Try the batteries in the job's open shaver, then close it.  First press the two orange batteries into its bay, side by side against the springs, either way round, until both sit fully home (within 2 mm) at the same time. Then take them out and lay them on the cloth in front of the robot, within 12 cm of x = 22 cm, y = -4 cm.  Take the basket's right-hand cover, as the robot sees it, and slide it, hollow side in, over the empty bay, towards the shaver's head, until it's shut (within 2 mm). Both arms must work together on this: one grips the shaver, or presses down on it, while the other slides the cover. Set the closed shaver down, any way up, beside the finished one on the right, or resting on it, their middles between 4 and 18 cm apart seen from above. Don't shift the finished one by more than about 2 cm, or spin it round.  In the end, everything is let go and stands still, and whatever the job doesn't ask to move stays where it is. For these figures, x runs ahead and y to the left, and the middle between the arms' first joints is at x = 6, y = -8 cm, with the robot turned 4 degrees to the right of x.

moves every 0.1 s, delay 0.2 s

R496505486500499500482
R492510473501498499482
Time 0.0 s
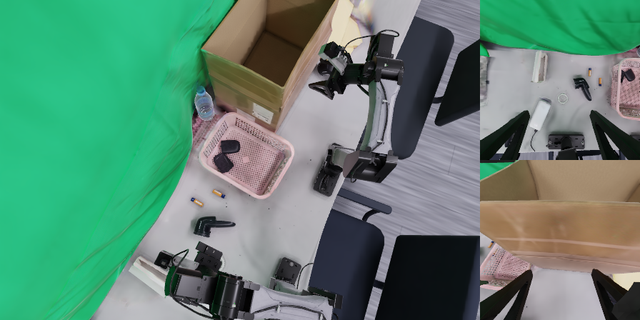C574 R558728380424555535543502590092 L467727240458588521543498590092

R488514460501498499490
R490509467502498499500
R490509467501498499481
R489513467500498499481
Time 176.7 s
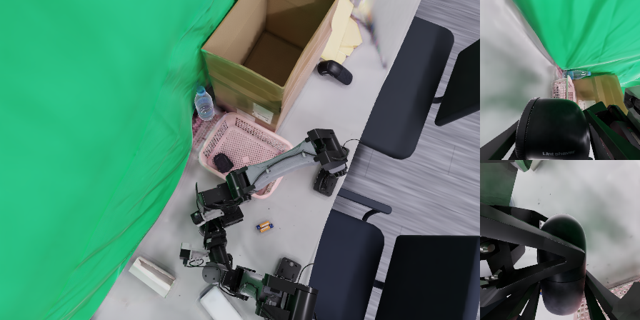C574 R486776276480593469458520588058 L474778274469523592513405528075

R500500500500500500495
R500500500500500500495
R500500500500500500495
R500500500500500500505
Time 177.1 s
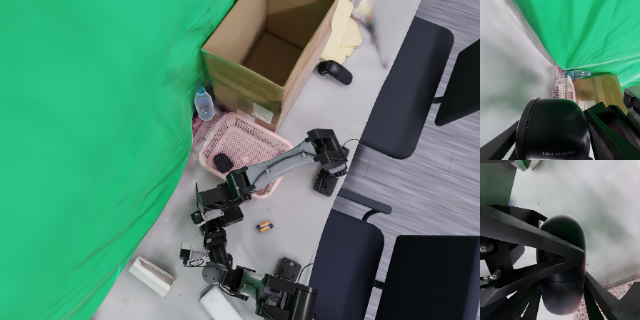C574 R486776276480593469458520588056 L474778274469523592513405528075

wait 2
L501499500500501500517
L501499500500501500517
L501499500500501500516
R498499499
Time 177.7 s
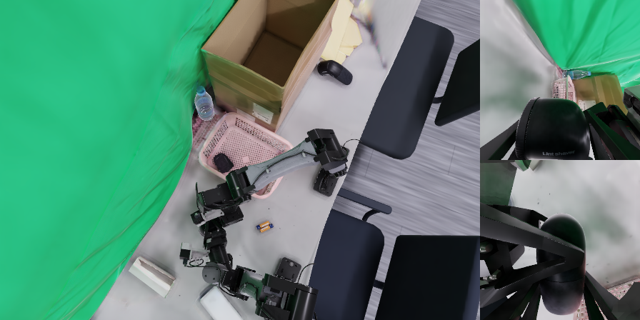C574 R486777276480593469458520588056 L474777274470523592513405528083

R498499499
R498498499
R498499498
R498499498
R498498499 L501498492
R498499499 L504496484
R494500505 L508494476
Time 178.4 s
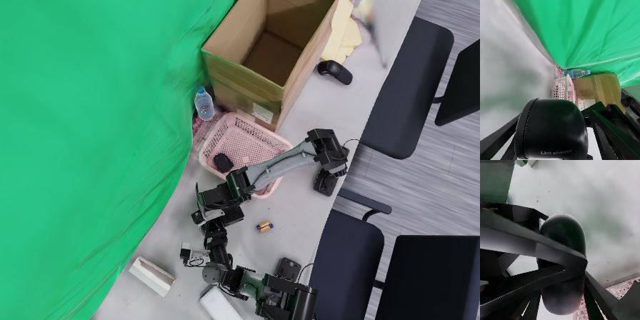C574 R487777276481593470458520589056 L474777274471523593513405528091

R491502512 L513497472
R487500522 L519502472500502496500
R485500530 L522504472500504495500
R488494540500502500500 L521508484500505493500
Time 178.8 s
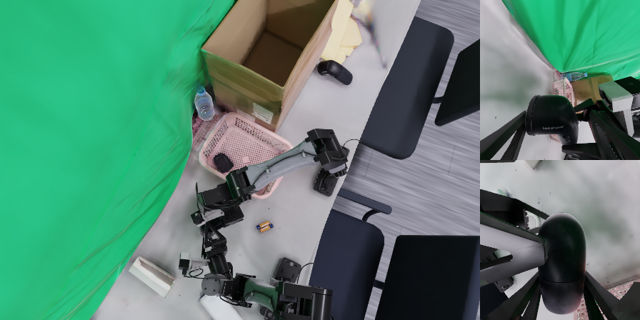C574 R486776276480593469458521588056 L473773266466521592517406528091

R496486541499503500500 L518511494500505492500
R515481534497506500500 L514510502501504492500
R530477527496509502500 L509507502501503494500
R541474521495511503500 L506505501500502496500
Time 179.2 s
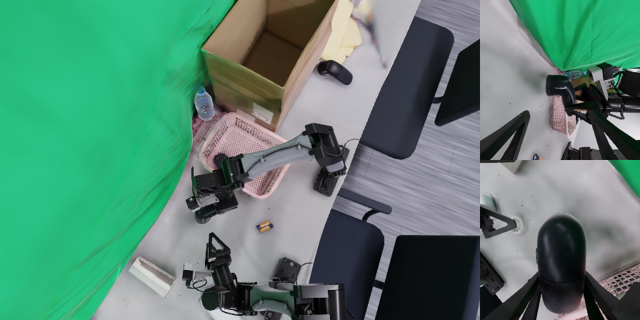C574 R482777288478593471463519591056 L476772260467521592517405528091

R541471519494515504500 L505505501500501496500
R536473520493517505500 L504504501500501497500
R536478523493519505500 L502501501
R525485517495514504500
